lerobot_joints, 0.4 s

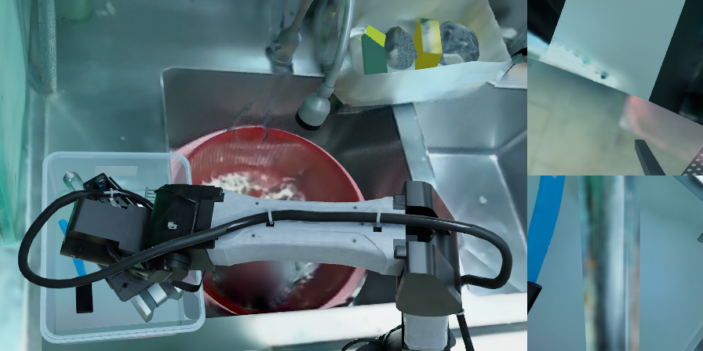R joints 55 120 98 -61 14 43, 277 23 406, 25 -3 -97, 19 -98 8, 22. L joints 41 91 110 -90 18 37, 270 478 621, 44 -2 -90, 1 -100 3, 92. Camera 75 193 1175, 28 -45 -85, -46 -84 29
{"right_j1.pos": 55.2, "right_j2.pos": 120.3, "right_j3.pos": 97.8, "right_j4.pos": -60.8, "right_j5.pos": 13.6, "right_j6.pos": 42.9, "right_grip.pos": 24, "left_j1.pos": 40.7, "left_j2.pos": 90.9, "left_j3.pos": 109.5, "left_j4.pos": -89.7, "left_j5.pos": 17.8, "left_j6.pos": 37.0, "left_grip.pos": 100}

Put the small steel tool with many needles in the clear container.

{"right_j1.pos": 56.0, "right_j2.pos": 123.5, "right_j3.pos": 94.6, "right_j4.pos": -55.7, "right_j5.pos": 16.3, "right_j6.pos": 43.9, "right_grip.pos": 0, "left_j1.pos": 40.7, "left_j2.pos": 90.9, "left_j3.pos": 109.5, "left_j4.pos": -89.7, "left_j5.pos": 17.8, "left_j6.pos": 37.0, "left_grip.pos": 100}
